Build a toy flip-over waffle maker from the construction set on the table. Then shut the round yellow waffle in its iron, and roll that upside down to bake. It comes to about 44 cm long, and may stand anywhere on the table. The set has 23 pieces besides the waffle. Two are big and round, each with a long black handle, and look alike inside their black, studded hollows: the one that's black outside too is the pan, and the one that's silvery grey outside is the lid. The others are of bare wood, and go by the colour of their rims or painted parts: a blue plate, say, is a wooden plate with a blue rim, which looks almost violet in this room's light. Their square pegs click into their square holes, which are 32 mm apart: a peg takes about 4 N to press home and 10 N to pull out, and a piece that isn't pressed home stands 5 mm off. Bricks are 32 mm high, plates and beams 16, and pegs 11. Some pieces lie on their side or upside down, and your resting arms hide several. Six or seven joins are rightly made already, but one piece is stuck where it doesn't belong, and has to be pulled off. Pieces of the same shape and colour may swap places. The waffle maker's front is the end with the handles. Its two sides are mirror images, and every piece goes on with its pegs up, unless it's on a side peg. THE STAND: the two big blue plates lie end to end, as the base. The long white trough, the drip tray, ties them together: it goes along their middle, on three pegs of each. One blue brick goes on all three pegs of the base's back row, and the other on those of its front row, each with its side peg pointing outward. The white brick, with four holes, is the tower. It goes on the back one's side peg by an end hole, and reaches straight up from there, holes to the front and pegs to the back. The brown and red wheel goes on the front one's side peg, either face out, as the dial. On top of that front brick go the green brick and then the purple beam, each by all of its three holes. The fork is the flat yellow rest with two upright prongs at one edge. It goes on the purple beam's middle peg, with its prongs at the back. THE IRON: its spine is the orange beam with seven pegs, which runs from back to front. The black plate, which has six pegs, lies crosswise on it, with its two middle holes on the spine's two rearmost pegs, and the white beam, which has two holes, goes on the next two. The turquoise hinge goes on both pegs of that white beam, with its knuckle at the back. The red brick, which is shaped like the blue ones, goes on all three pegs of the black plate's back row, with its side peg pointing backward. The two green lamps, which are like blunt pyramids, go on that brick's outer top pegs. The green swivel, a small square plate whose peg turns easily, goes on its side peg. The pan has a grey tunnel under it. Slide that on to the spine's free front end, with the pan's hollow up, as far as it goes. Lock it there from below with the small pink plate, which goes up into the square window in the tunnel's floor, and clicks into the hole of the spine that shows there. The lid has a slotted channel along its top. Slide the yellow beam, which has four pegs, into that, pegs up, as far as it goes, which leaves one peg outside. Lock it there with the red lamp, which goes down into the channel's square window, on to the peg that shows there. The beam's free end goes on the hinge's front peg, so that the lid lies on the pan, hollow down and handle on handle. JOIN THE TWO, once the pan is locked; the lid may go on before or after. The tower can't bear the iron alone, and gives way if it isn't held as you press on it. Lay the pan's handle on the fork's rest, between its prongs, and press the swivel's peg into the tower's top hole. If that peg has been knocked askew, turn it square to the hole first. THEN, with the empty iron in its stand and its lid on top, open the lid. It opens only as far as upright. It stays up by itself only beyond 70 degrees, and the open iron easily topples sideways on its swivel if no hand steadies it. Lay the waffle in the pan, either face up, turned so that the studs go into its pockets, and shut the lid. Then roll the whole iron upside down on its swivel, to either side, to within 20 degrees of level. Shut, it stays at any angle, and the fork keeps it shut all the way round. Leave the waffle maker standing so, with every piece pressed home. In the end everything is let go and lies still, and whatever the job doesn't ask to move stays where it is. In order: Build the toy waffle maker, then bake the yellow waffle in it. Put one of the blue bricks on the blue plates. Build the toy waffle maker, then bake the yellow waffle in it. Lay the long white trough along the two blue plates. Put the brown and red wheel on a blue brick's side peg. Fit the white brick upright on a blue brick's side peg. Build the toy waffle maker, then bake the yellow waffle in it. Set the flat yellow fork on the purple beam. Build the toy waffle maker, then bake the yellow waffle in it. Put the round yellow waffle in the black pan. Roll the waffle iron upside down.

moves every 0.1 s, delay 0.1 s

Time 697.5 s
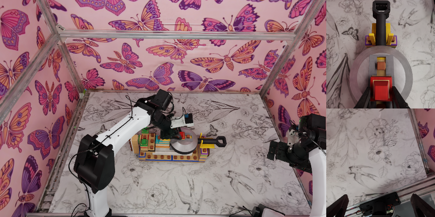C550 R615667327510597520592498462093 L522678361563577500499501400031

R496510497496499503500 L504504501
R497509498496499503500 L504503500
R497506499497500503500 L504503500
R498503499 L504504500
